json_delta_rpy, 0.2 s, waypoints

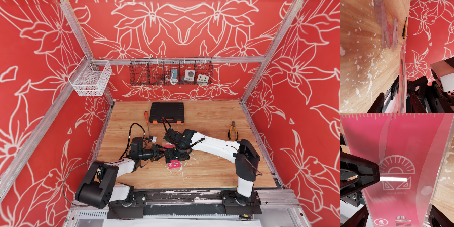R 172 50 114, -9 27 -96, 24 -93 -28, 85. L 227 98 110, 25 -92 -30, 10 -28 95, 38. Camera -131 61 897, 64 1 -77, -1 -100 -2

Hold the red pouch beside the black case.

{"right": {"position": {"x": -0.2, "y": 0.1, "z": 0.0}, "rotation": {"roll": 0.3, "pitch": -0.4, "yaw": 0.1}, "grip": 0.47}, "left": {"rotation": {"roll": 0.0, "pitch": 0.4, "yaw": -0.2}, "grip": 0.00}}
